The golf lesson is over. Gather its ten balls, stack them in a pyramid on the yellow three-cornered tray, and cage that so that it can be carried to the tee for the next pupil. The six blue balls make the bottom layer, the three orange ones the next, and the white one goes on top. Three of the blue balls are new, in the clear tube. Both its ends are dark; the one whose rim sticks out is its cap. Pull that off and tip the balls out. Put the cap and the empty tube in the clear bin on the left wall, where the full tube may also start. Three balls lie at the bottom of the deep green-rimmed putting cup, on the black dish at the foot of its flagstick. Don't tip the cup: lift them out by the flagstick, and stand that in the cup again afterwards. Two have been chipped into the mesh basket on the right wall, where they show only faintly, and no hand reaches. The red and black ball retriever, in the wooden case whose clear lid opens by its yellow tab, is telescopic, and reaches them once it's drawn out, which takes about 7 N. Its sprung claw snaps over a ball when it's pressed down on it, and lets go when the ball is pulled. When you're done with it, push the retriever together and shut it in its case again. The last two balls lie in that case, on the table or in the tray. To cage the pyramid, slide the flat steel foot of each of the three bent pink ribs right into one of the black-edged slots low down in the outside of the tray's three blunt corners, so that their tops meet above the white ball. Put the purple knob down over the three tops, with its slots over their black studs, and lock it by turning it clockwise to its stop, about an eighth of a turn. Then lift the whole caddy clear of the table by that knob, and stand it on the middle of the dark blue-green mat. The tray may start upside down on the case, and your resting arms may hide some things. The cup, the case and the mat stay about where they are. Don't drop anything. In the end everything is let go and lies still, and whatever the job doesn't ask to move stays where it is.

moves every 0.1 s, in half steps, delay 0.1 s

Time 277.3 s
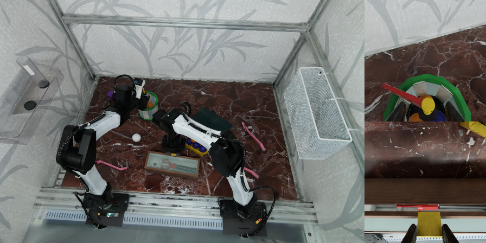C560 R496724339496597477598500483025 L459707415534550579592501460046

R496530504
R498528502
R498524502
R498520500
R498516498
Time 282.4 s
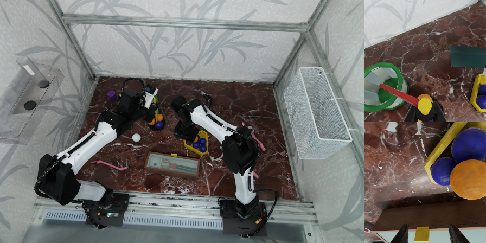C560 R506721357482598488589511455043 L476692384546558567583500444017

R491466545502524524500 L521504478519510489490
R483474549502524522500 L541490487521510486490
R470480552502526524500 L556484496525508484490
R462484561502528528500 L570496495523508484490
R470478550504524524500 L552500500517504487490
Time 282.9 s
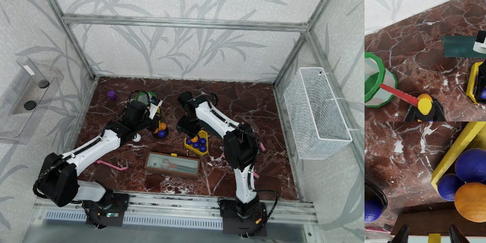C560 R507723365472595489580517442043 L483701378551557564578501437017

R464480561502528526500 L535514508513500489490
R457480565502530526500 L519510513515496489490
R453482570502530528500 L517510515517496489490
R456482561502528526500 L513500513515496489490
R460476553502524522500 L511492511513498489490
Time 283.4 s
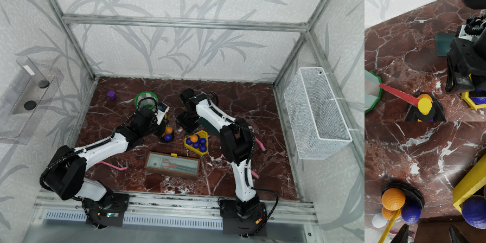C560 R504729375461592491567521429043 L488709378552555565578501437017

R461470547504522522500 L505492508509498491490
R463466543505518520500 L502494504510498493490
R469466536505516518500 L502494504508500493490
R470466534503514516500 L502496502508500493490
R472466534505512516500 L502498502506500496490
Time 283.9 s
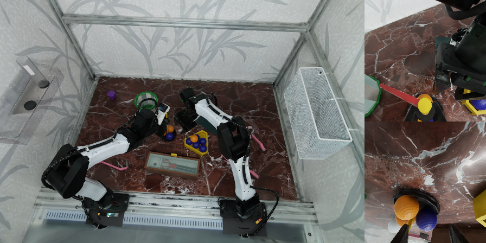C560 R501731379457590493560523424043 L489709379553553566578501437017

R472466534505512516500 L500498502506500496490
R474466532505512516500 L500500502506500496490
R476462528505510514500 L500500500506500496490
R478460524505508512500 L500500500506500496490
R479456520507506512500
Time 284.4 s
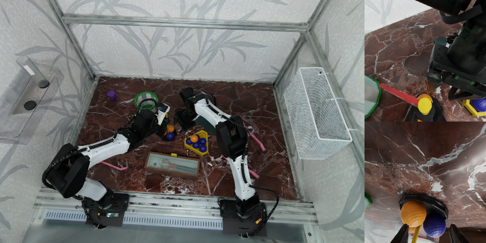C560 R499733381454589494556523421043 L489709379553552567578501437017

R481456517507504512500
R483458515507504512500
R483458515507504510500
R485462515507504510500
R489466511507502508500
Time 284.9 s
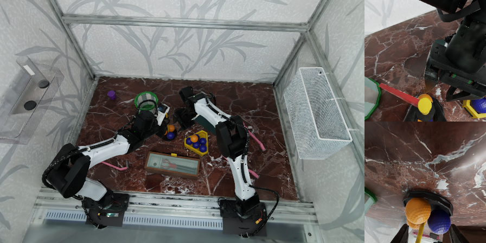C560 R498730383451587496554526420043 L489709379554550568578501437017

R494476504504500504500
R498480502
R498482502
R500486498
R502490496
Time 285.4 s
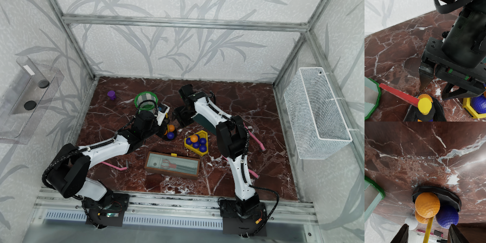C560 R497729384450587497553528420043 L489709379554550568578501437017

R502492496
R502496496
R502500496
R502502498
R500502498
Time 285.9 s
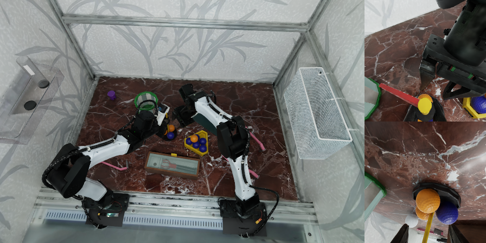C560 R497728384450587497553528420043 L489709379554550568578501437017

hold
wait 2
R500502500500500500510 L500498500500500500528
R500502500500500500510 L500498500500500500528
R500502500500500500505 L500498500500500500523
hold
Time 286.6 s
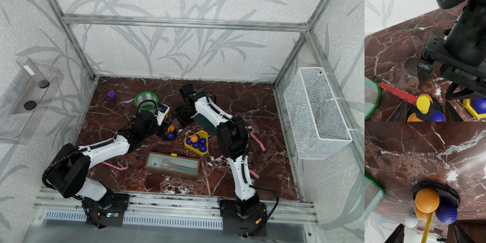C560 R497728384450587497553528420052 L489709379554550568578501437043

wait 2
R486522499 L489490489
R476538498 L482486479
R470548500 L478484472
R470558496 L478492473
R476562496 L480502475492500505500
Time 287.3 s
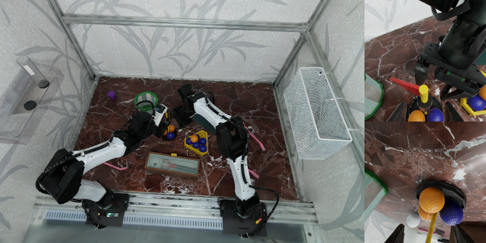C560 R493727384448586499553531421052 L487704376555546569578501438044

R484570497494504496500 L480508475490500507500
R492572497492504495500 L480510477492500507500
R494570496492504495500 L482510477492500507500
R494566496492502495500 L482512479492500505500
R494564494492502495500 L485512481492500505500
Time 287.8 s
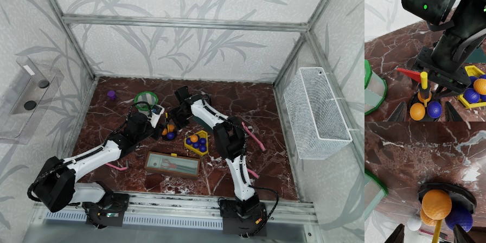C560 R491731384447585500552532421052 L484702373555547569578501438044

R493566492491500493500 L485510481492500505500
R495562492491500493500 L487512485494500504500
R497558492492500495500 L491514489494500504500
R500552494494502494500 L493518492494500504500
R500550494494502494500 L494518494492500505500
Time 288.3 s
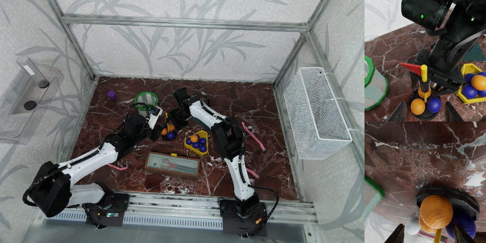C560 R490733384448585500553532421052 L483701371555548569578501438044

R502550494494502494500 L496516494494500504500
R501548492492500495500 L496516494494500504500
R501544492492500495500 L498512496
R501534492494500494500 L498510498
R502520494 L498506498
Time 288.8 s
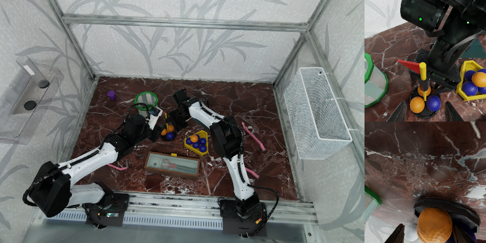C560 R490739384450586498553528420052 L482702370554550568578501438044

hold
R498498498
hold
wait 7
R500498498500500500495 L500500502500500500510
R500498498500500500495 L500500502500500500510
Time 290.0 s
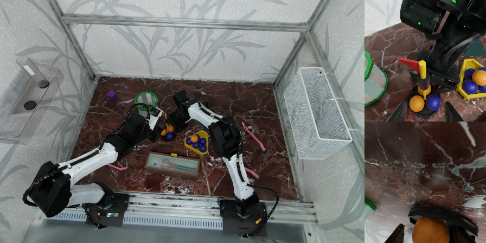C560 R490739383450587497553528420050 L482703370554551568578501438048

R502496500500500502490 L500500502500500500505
R504496502500502502490
R506496504500502502490
R504496506500502502490
R504494506500502502490
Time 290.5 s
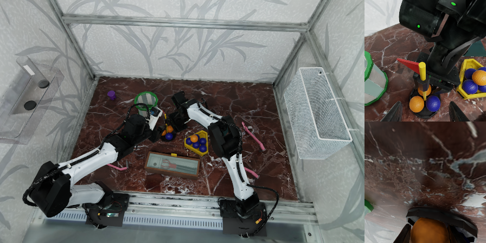C560 R489740383451587497554528420038 L482703370554551568578501438053

R502494504500500502495
R500494502500500502495
R500482502500500502495 L497510488501510512500
R500468502500500502505 L494520476500522524500
R502446502 L492526467499530536500
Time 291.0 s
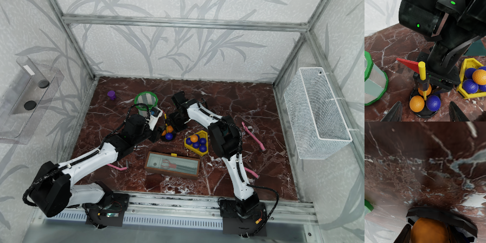C560 R489740382451587497554527420037 L482704369553553566576504436053

R502426502 L491526463499536540500
R520408505 L492514467501536538500
R539396507502502504500 L494504472502534534500
R557388506502504504500 L494500476502530530500
R571408505500508504500 L494500478502528528500
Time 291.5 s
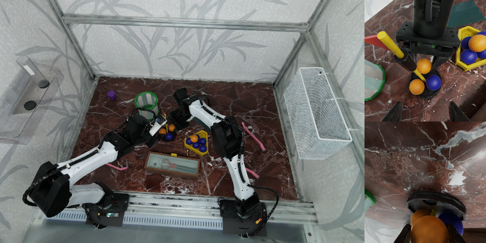C560 R495731382452587494552523418037 L480710364551566555560519422053

R580434494496510504500 L497502480500528528500
R585460484490512503500 L499502482500528528500
R563478481490508501500 L501502486500522522500
R561484478490508501500 L499504484498522522500
R562482473492510501500 L499504484498522524500
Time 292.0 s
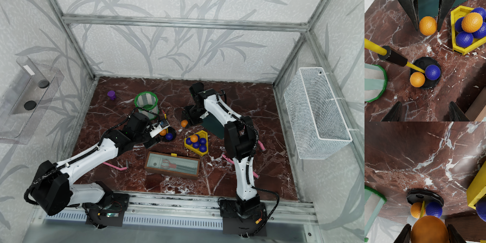C560 R510726382451587494542518411037 L479711362547574549546527415053

R576478469492512499500 L503502486498524526500
R559472482498510500500 L503498488499520520500
R556468474498512498500 L499500488500520522500
R555472458496512494500 L497502488500522524500
R564472445491516493500 L499504490498524528500
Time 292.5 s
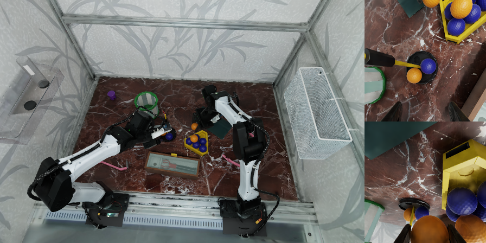C560 R523725375452588492535510407037 L479712360542580543531531410053

R551472462495514492500 L499500492500518522500
R535470453495516490500 L497502492500520524500
R513470435493516488500 L495502490500520526500
R508468415489520487500 L497504492498524528500
R500468440493514488500 L497502492500518522500
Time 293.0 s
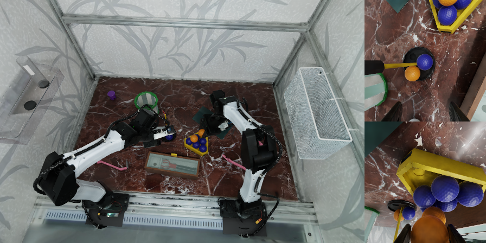C560 R530721364456589492525503403037 L480713360536586538515534407053

R499484462495512490500 L495504490498522528500
R500506476495508492500 L497506490498528534500
R503518480496506494500 L504508494499534540500
R501512490 L502512496501536544500
R500502502506502498500 L500514494501536548500
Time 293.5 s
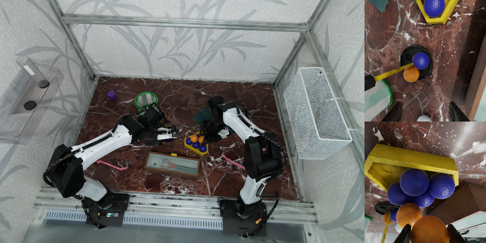C560 R529723357458590489520497402037 L482715360525591533493535407053

R498500506508500497500 L498514496501536548500
R498502506506500498500 L500516500502536550500
R498504504506500498500 L500516502500536550500
R498506504 L504520506500536550500
R500508502 L505522508500536550500
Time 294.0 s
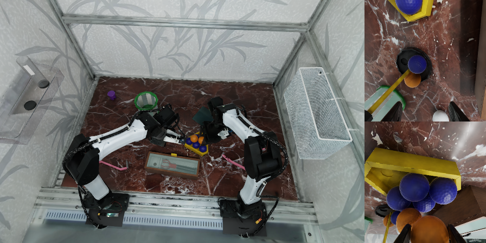C560 R529724358458590491519498402037 L486718361507595531464531412053

R498510502 L507524510498536550500
R498514502 L507524512498536552500
R498520502 L505522512496534550500
R498520504 L501520508495530546500
R498520504 L494516504495526540500
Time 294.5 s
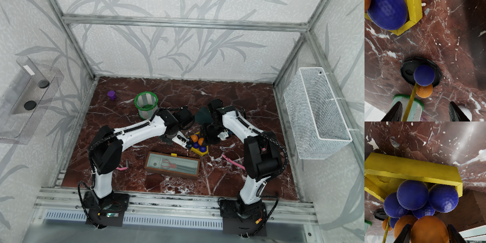C560 R529727358458590492519500402037 L493724366489594532438518424053

R498516504 L490512501495522536500
R500512502 L488508501494518532500
R500510502 L490508499494516528500
R500510500 L490508499492516529500
R500508500 L490510497492516527500
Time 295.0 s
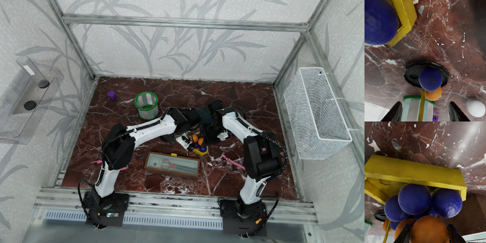C560 R529728358458590493519501402037 L494727369480592533429510430053

R500508500 L490508497492514525500
R500508500 L485504491493510521500
R500506500 L485500489495506518500
L483498487495504514500
L485500489495502512500
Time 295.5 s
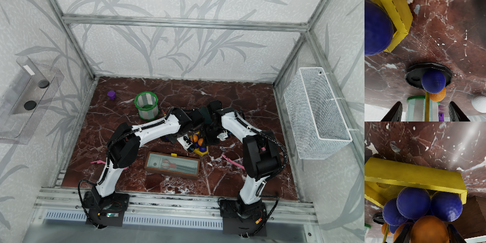C560 R529729358459591492519500402037 L495728369477591534426506433053

L483502489495502512500
L485500489495502512500
L485500491495502510500
L491500493496502506500
L494500494
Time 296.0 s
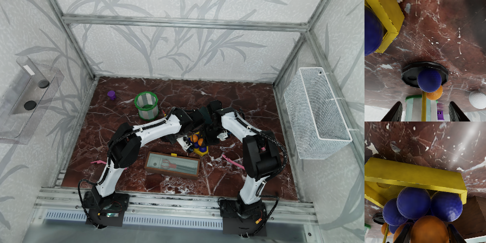C560 R529729358459591492519500402037 L493728368473591532425501434053

hold
hold
hold
hold
R500500500500500500514
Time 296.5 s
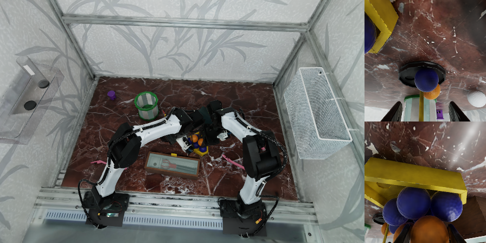C560 R529729358459591492519500402037 L493728368472591532425500434053

R500500500500500500507
hold
hold
hold
hold
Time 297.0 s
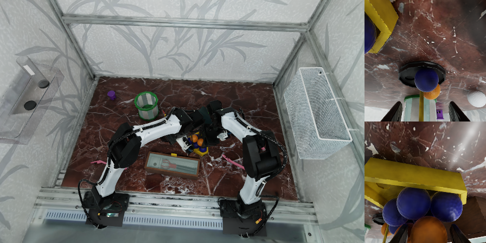C560 R529729358459591492519500402045 L493728368472591532425500434053

hold
R496482500 L489524511
R494468498 L479544520
R492458499 L476552526
R496464496 L486532529
R500460494 L494518530504498494500
R501456492 L500514526504498496500
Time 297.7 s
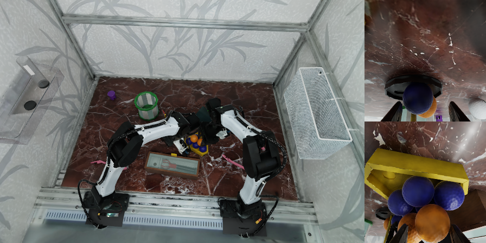C560 R528726359459591492519500402045 L490735369472591531424498435053

R499450492 L497518518
R500450494 L493520517
R501454490 L489522515
R501456492 L489522515
R501456492 L489520515
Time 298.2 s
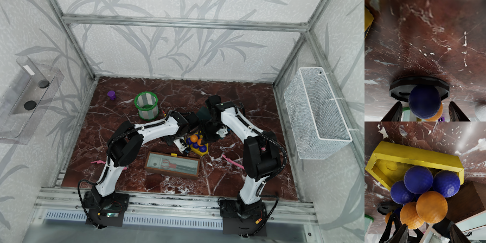C560 R528721359460591491519498402045 L490737371473591532424500435053

R502456494 L491520513
R501456492 L491520513
R501462492 L491518513
R501468492 L491516511
R502474494 L491512511
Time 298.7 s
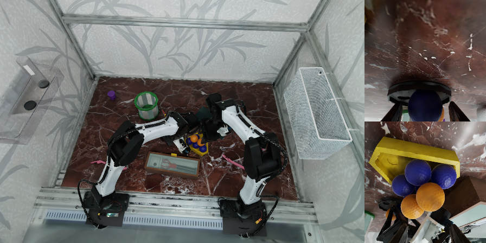C560 R528718358460591490519498402045 L490738371473591532424500435053

R500474494 L491512509
R500474496 L491510511
R500478498 L491510511
R500486500 L491510509
R500496498 L494506504
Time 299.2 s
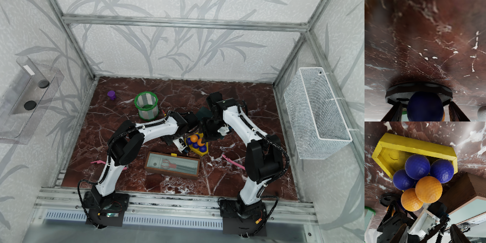C560 R528715358459591492519500402045 L488740372472591531425500434053

hold
hold
hold
L502500500500500500495
L502500500500500500495
L500500500500500500490
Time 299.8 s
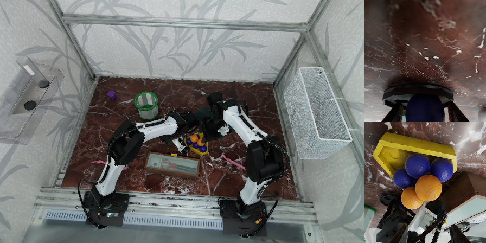C560 R528715358459591492519500402045 L488740372472591531425500434049

L502498500500500500490
L502498500500500500490
L502498500500500500490
L502498500500500500490
L502498500500500500495
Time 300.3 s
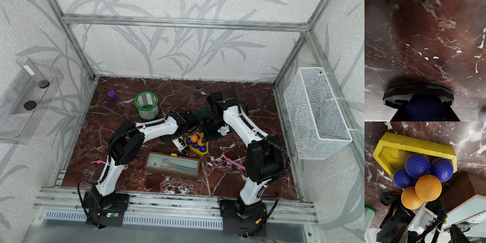C560 R528715358459591492519500402045 L488740373472591531425500434038

L500498500500500500495
R527500486506490496500 L502490500500500500495
R554498472511482491500 L502482500500500500505
R575496459515474487500 L502474500
R589494456519472485500 L502462498
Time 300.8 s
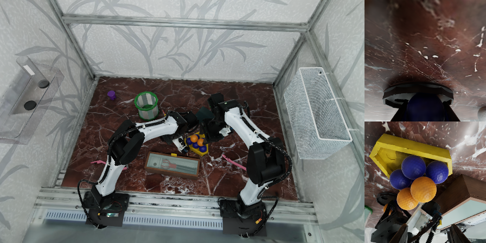C560 R532714354461592493524503403045 L488739373472591531425499434038

R591496455519468483500 L502452498
R591502453517468481500 L500444498
R591502453517466481500 L509430489502498496500
R591504451517464481500 L519416483502494494500
R591502451517464481500 L524406476503492492500
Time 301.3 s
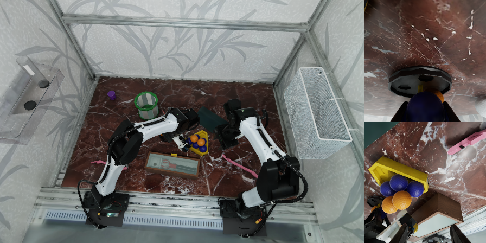C560 R549712346469595500539513409045 L489732373471591530425498434038

R589502452517464479500 L530418478503484488500
R589502452515462479500 L526440476499478486500
R589502452515462479500 L521458480497472484500
R589502450515462479500 L521476484495468484500
R589502450515462479500 L521490484495466484500
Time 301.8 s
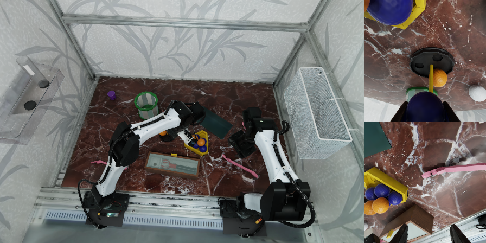C560 R565710338479597508555519418045 L496720372476592531433507426038

R585502450513460479500 L523494484495466484500
R585502452513460479500 L523490486497466482500
R583504450513458481500 L525486486497466480500
R581504450513458481500 L527484488498466478500
R552504466507464485500 L529486488496460476500
